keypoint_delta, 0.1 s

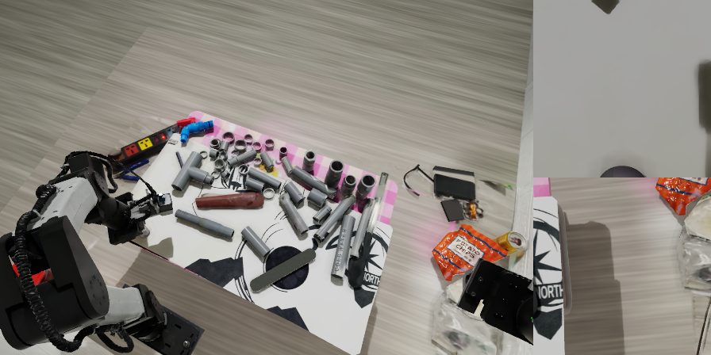R 329 493 76, 22 87 44, 90 0 -44, 94. L -296 777 269, 20 98 7, 33 0 -94, 21. Camera 813, 0 89 46, 100 0 0

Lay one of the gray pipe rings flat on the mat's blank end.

L500500500507500481493500520
